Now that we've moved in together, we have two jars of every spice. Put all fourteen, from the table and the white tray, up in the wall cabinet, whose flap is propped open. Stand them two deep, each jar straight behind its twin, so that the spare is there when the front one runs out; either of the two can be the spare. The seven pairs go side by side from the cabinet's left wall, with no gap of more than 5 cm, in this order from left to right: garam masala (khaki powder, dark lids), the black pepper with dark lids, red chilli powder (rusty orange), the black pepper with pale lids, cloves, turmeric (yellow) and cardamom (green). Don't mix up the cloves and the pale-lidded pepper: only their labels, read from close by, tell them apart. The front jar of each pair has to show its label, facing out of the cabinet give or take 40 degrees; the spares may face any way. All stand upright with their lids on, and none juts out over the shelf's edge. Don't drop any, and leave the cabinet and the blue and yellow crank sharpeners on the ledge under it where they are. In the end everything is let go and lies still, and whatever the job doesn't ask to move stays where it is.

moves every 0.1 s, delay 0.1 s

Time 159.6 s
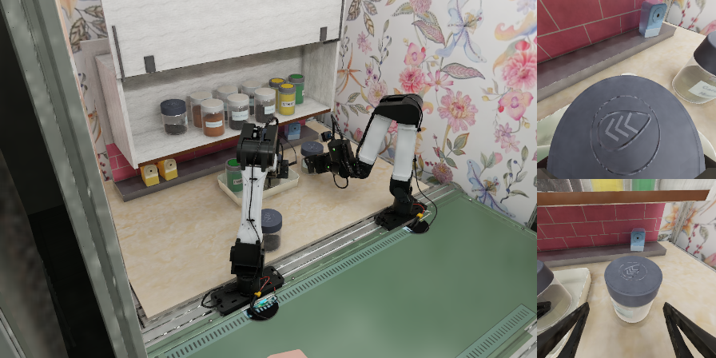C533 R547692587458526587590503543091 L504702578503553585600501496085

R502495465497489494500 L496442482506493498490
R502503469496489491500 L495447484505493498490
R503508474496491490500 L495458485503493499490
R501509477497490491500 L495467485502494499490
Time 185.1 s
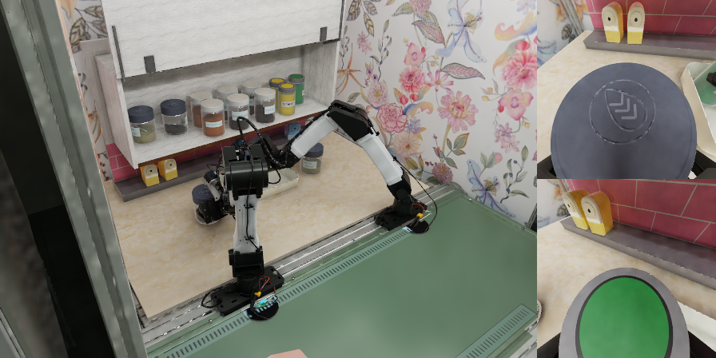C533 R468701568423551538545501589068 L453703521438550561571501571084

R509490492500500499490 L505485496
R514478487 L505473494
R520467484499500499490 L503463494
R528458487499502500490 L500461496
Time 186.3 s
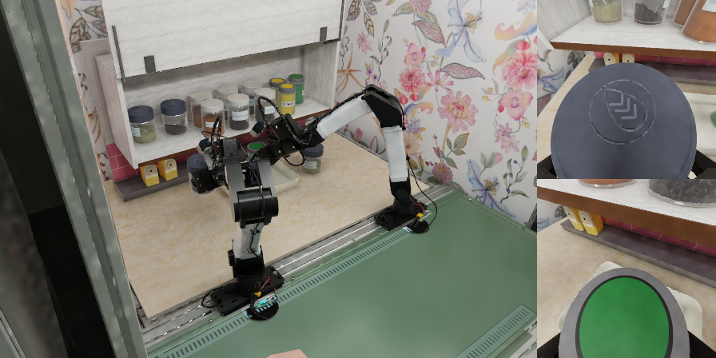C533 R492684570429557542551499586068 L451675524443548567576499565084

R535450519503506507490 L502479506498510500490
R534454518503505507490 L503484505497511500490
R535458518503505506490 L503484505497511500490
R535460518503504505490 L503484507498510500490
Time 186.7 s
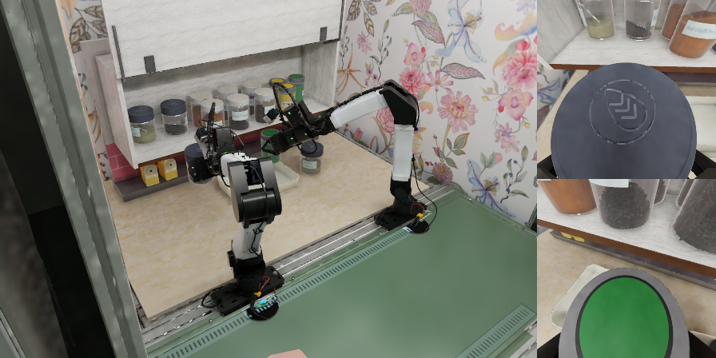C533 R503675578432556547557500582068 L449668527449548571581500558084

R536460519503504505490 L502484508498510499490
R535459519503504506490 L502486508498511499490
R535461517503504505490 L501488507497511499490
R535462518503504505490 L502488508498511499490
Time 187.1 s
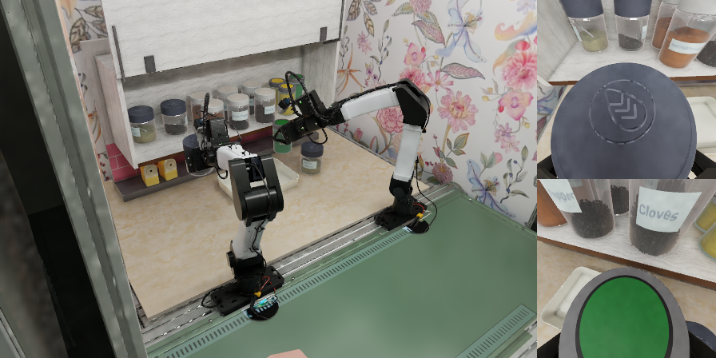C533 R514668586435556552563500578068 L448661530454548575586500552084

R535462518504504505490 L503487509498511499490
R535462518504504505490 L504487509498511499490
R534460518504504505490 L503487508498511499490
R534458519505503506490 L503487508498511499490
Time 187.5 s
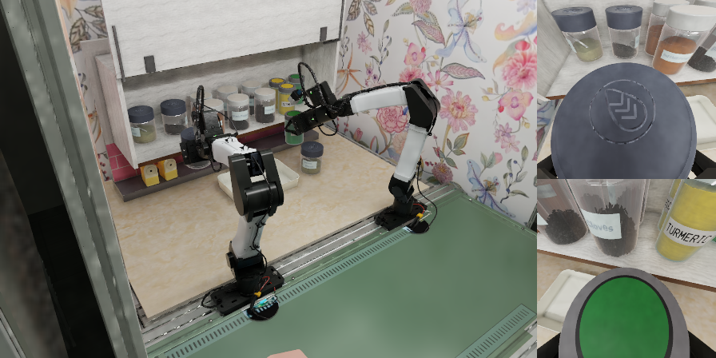C533 R525664594440557556568500573068 L447656533461548578590501544084

R531456519505503506490 L503488508498511499490
R530452520506503507490 L504488508498512499490
R529448520507503507490 L504488508499512499490
R528448519508502507490 L504489508499512499490
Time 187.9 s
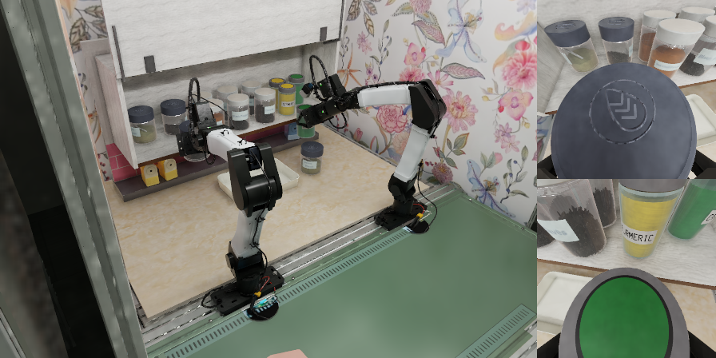C533 R536661603445559559573500568068 L445652536468548581593501536084

R529449519508503507490 L504489508499512499490
R526452517508502507490 L505490508498511499490
R523454514508501506490 L505490507499510499490
R518456511508500506490 L506492505499509499490
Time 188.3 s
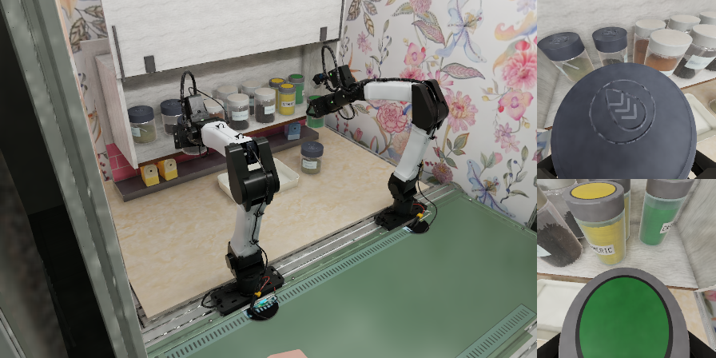C533 R545656612449559563578501563068 L444647539474548584596502528084

R510459504508499506490 L506496502499507498490
R507462503508499506490 L506498502499506498490
R507465502508499505490 L506498502499506498490
R507464504508499505490 L505497502499506498490
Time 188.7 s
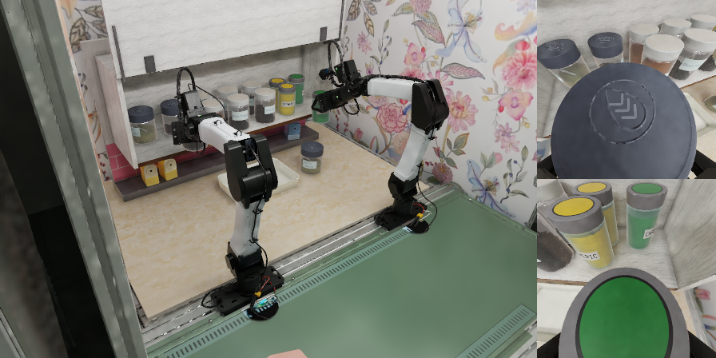C533 R550653615450559564579501561068 L444646540479548585597502523084

R508464505508500505490 L504496502499505498490
R506464504508500505490 L504496501499504499490
R504467503508499505490 L505497501499504499490
R504469503507499505490 L505498501499504498490
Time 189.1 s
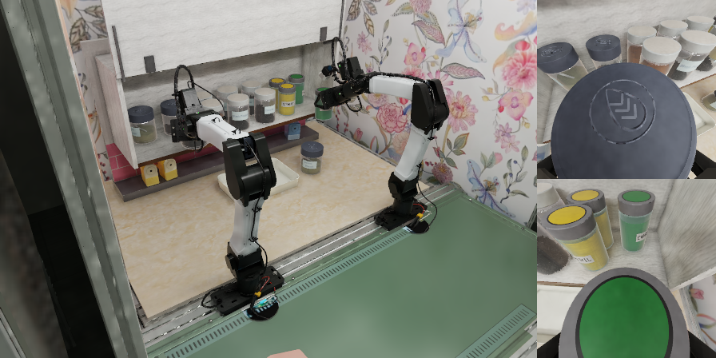C533 R553651617451558565580501560068 L443644541481549585598502521084

R505470504507499505490 L505498501499504498490
R502470502507499505490 L504499500500504498490
R500471501508499505490 L505500500500503498490
R497473499507498504490 L505500499500503498490
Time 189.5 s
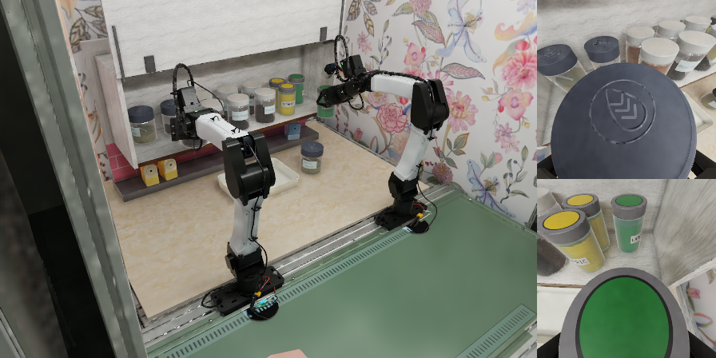C533 R555649619451558565580501559068 L443644541483549585598502519084

R497474499507498504490 L505500500500503498490
R497473499507498504490 L505500500
R497473499508499505490 L504500500
R498475499507499504490 L503500500
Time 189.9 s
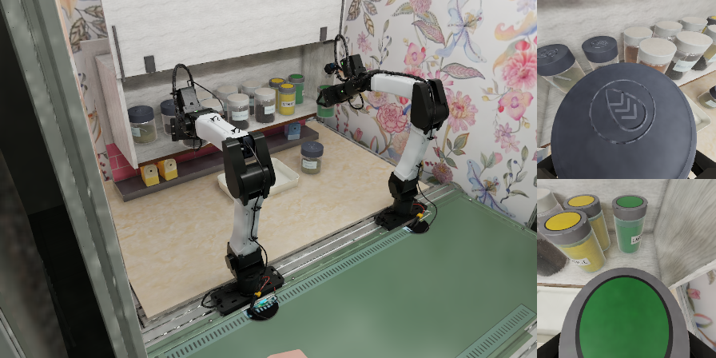C533 R554649619450557565580501560068 L444644541485549586598501517084

R499479499506499504490
R500481499506500504490
R500484499505500503490
R500490500503500502490
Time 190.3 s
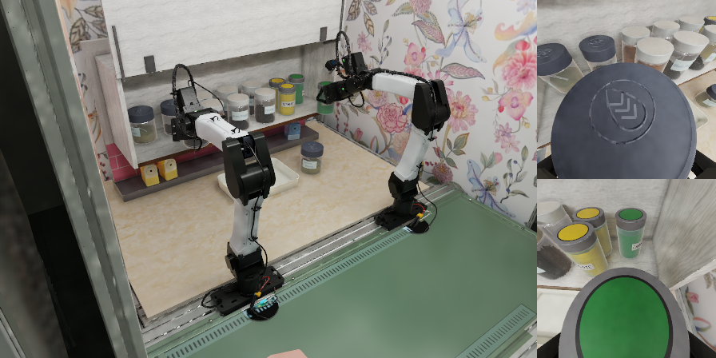C533 R554644618448554567580501560068 L444644541486549586599500516084

R500498502
R499503502
R499504501
R499504501
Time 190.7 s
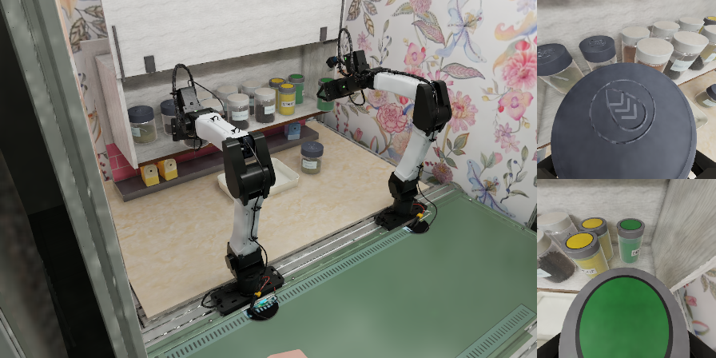C533 R554642618448551568580501561068 L444644541486549586599500516084

R500504501
R500504501
R500504501
R499504501
R499504501
R499503501
R500502500
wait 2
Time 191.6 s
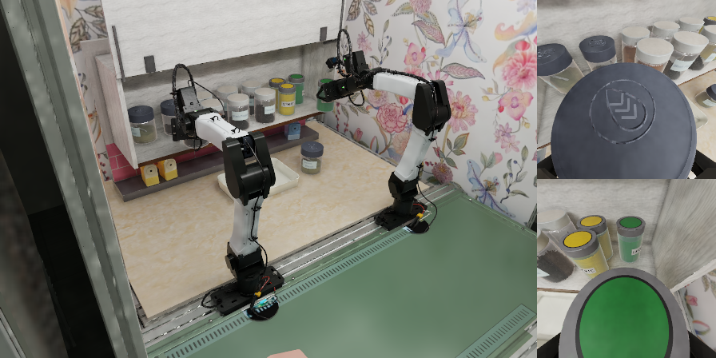C533 R554643619448552568580501561068 L444644541486549586599500516084

hold
R491498510 L495498512
R482496520501500501490 L491497524501499501490
R477501529 L487506532
R476509530 L485516533
R476511529 L486516534
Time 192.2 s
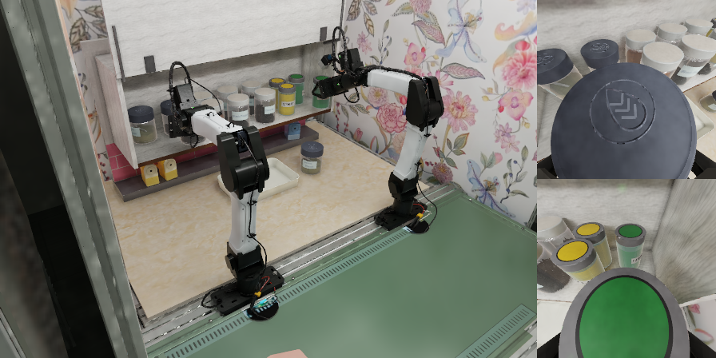C533 R549643625447551568579501561068 L440645548485550586599500517084

R476508530 L485508535
R477504529 L485500535503499501490
R478502528503502502490 L486496533504499502490
R482502522502502502490 L490498526504499501490
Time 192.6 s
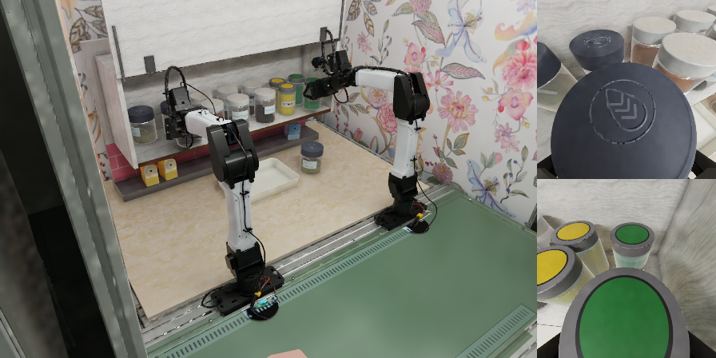C533 R542648635447553567579501561068 L435651558486551585599500517084

R485503517 L493501521
R491506510 L498506513
R495509505 L500509509
R497510502 L502508506
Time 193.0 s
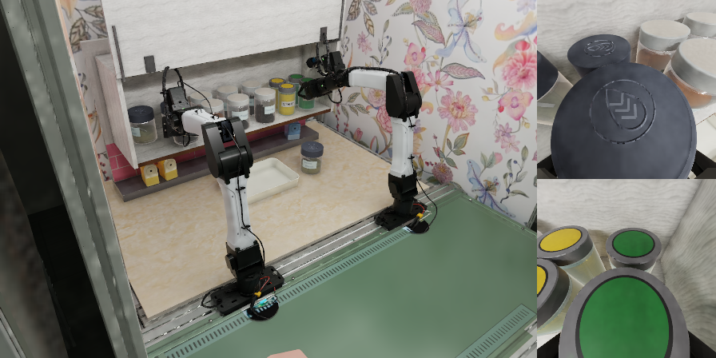C533 R538649640447551567579502561068 L432652563485550585599500517084

R498512501 L503511504
R499514499499501499519 L503512502500499499514
R500513498499501499519 L504511502499499499509
R500513498499501499515 L504509502499499499508
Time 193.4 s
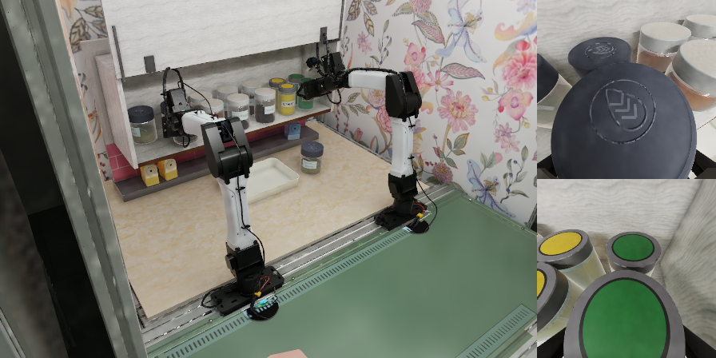C533 R537648641446548569579501561077 L431652564484547587599501517087

R501518496496501497500 L504512500
R502522494494501496500 L504513499497499498500
R502522494494501496500 L504514499497499498500
R513518486494501496500 L503512484496499497500
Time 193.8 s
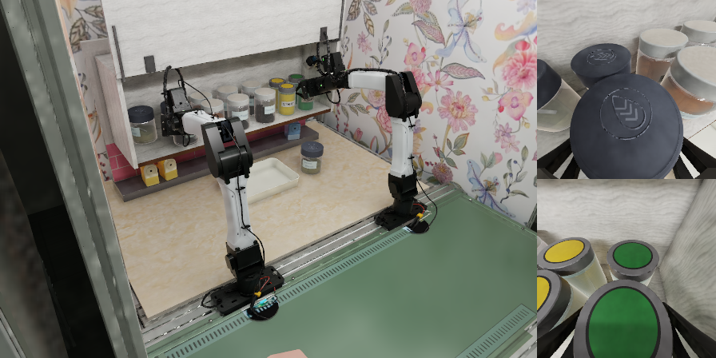C533 R537648642445546570579501561085 L431652565484546587599502517091

R524511480494501496500 L502508470495500497500
R531500471496501497500 L503499458497500498500
R532484468 L505485452
R531479465 L518483457502503502500
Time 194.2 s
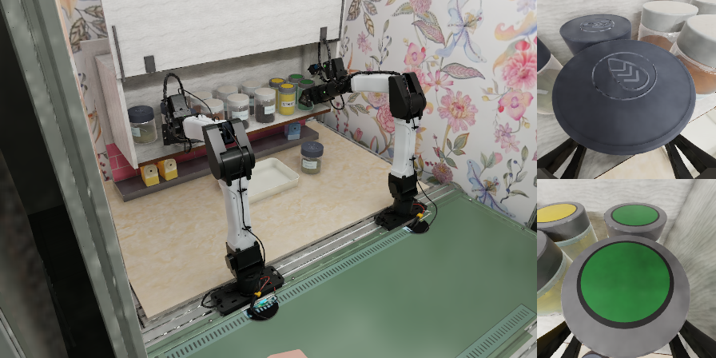C533 R542654635448553567579502561085 L433657558485551584598499518091

R529484464502499500500 L532489466502506502500
R526492466501499500500 L538498474502507501500
R524496471502498500500 L542505484501508500500
R521496475502498501500 L544507491502507501500
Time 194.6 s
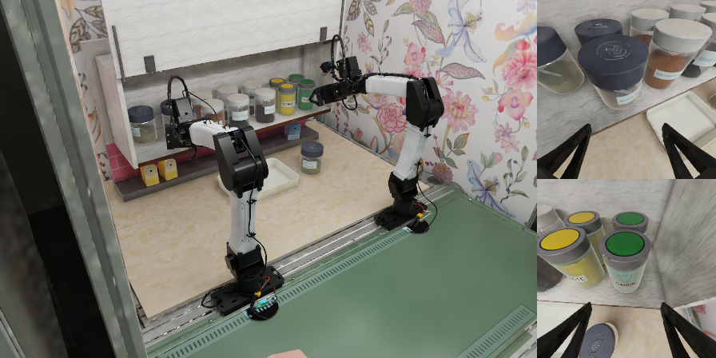C533 R551648624448550569580501560085 L440654546485550586599500517091

R518495479503498501500 L541506495502506501500
R515493483504497502500 L540507499503504501500
R514493485504497502500 L537505502504503501500
R513493488504497502500 L535505504504502501500
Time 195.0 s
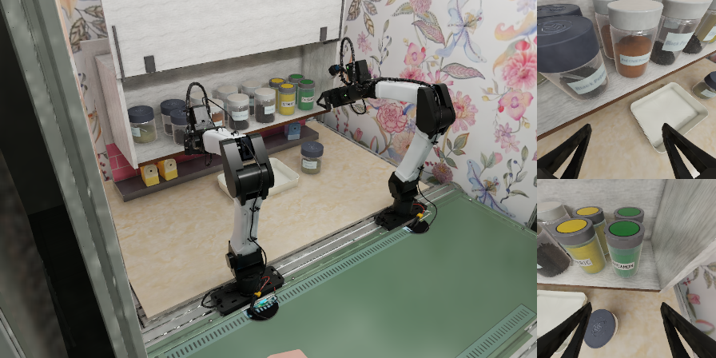C533 R557649617447549569580501560085 L455659546493550586600500508091

R512492490504497502500 L534506506504502501500
R511492491505497503500 L533506508504502501500
R510492492505497503500 L533506508504502500500
R510493492505497503500 L533506509504502500500
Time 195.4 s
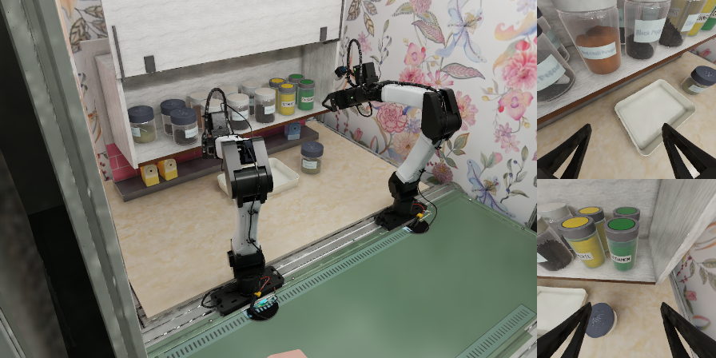C533 R561649613446547570580502560085 L469664548498549587600500502091

R509491493505496503500 L533507511504501500500
R509491493505496502500 L532508512503501500500
R509492494505496502500 L532512513503501500500
R509493494505496502500 L531516514502501500500
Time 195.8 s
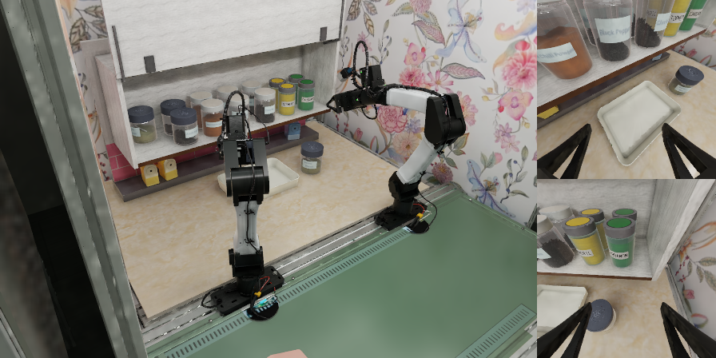C533 R565648611445544571579502561085 L482667552504546589600500496091

R509494494505496502500 L530517513501501500500
R509493494505496503500 L531515515502501500500
R508492494506496503500 L532514515502501500500
R508492494506496503500 L532514515502501500500
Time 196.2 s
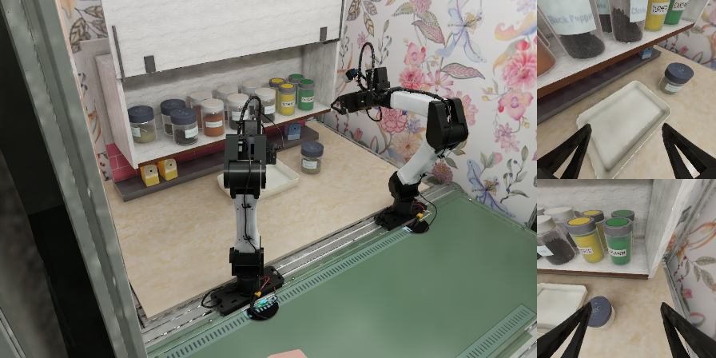C533 R569648609443541571579502562085 L494672556508546588600500491091

R507492495506496502500 L532515515502501500500
R507492495505496502500 L531513517503501500500
R508493496505496502500 L531510518503501500500
R508494495505496502500 L532507520504502499500
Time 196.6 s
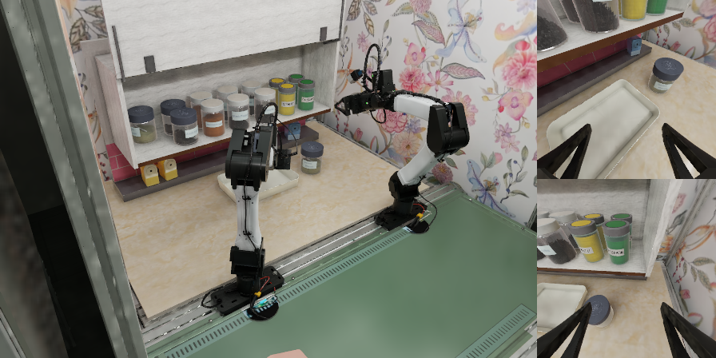C533 R572648608442538572578502562085 L507680560512547587599500486091

R508494495506496502500 L534503522505502499500
R507494495506496502500 L534501523506502499500
R507493495506496502500 L534502522505502499500
R507493495505496502500 L534504522505502499500
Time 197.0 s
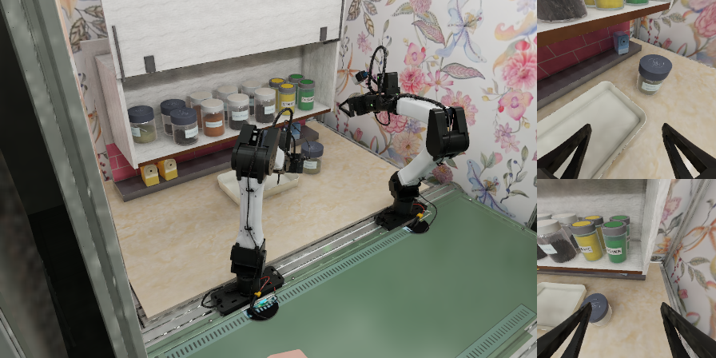C533 R575648607441535573578503563085 L519685565517546587598500481091

R506493496505496502500 L531504521504501499500
R503494496505496502500 L522501517504500499500
R502495497504496501500 L517500514503500499500
R502495497504496501500 L514498514503500499500
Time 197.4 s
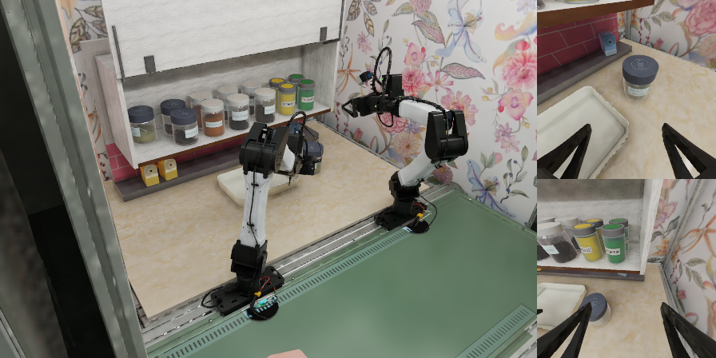C533 R578648606439532573577503563085 L529689570520545587597500477091

R503494497504496501500 L515499514503500499500
R503494497504497501500 L514501512
R502494497504497500500 L512501510
R501495497504497500500 L509500509502500500500
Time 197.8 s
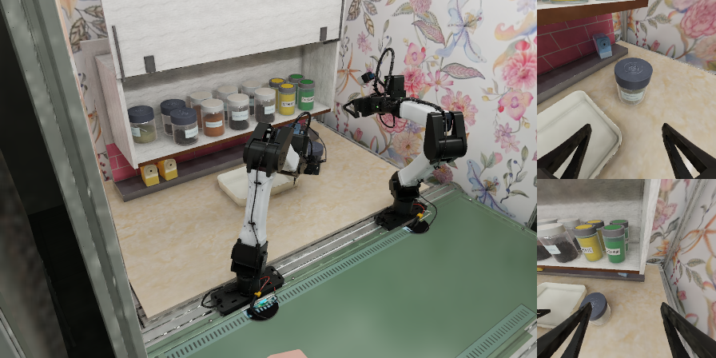C533 R579648606438531573577503564085 L534690572522543587597500476091

R501495498503497500500 L508499509
R502496498503497500500 L507499509
R502496498503497500500 L508500509
R502496498503498500500 L507500508501500500500
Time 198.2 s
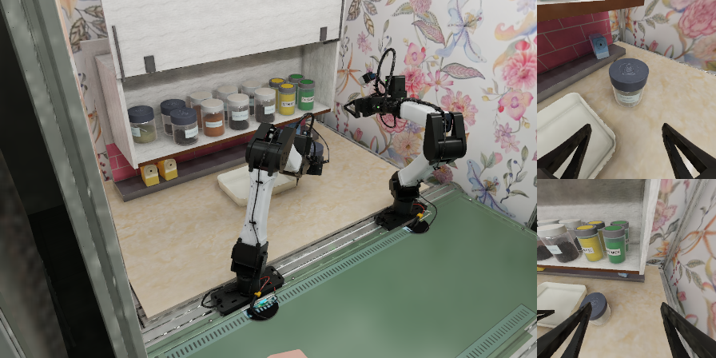C533 R579648606438530572576503565085 L537691574522543588597500475091

R501496498503498500500 L505499507
R500495498503498500500 L502499505
R500495498503498500500 L501499505
R500495499503498500500 L501499504
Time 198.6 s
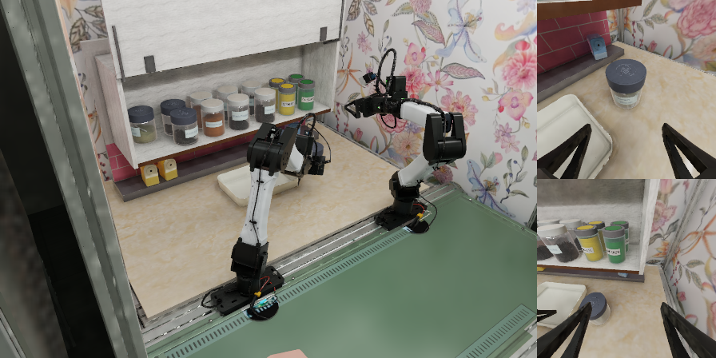C533 R580648606437529572576503565085 L538691574523543588597500475091

R500496499 L501499504
R500498499 L501499505
L501499504
L500499502
